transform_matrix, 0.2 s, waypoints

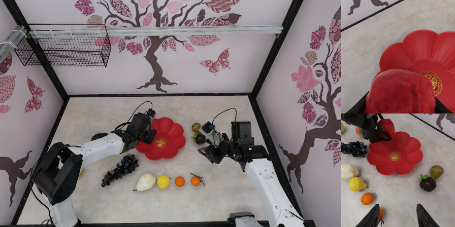R 279 -199 192, 49 58 -65, 76 -65 0, 54. L 425 46 106, 71 -19 -68, -42 -89 -18, 63. Camera -124 -58 889, 64 -1 -77, -2 -100 0
right matrix: 0.419 0.762 0.494 0.279 0.493 -0.648 0.580 -0.199 0.762 0.000 -0.648 0.192; gripper: 0.054
left matrix: 0.567 -0.417 0.710 0.425 -0.413 -0.890 -0.193 0.046 0.713 -0.184 -0.677 0.106; gripper: 0.063

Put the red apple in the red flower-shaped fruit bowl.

right matrix: 0.418 0.762 0.494 0.279 0.495 -0.647 0.580 -0.199 0.762 0.002 -0.648 0.192; gripper: 0.055
left matrix: 0.588 -0.348 0.730 0.421 -0.375 -0.917 -0.136 0.047 0.717 -0.194 -0.670 0.102; gripper: 0.045
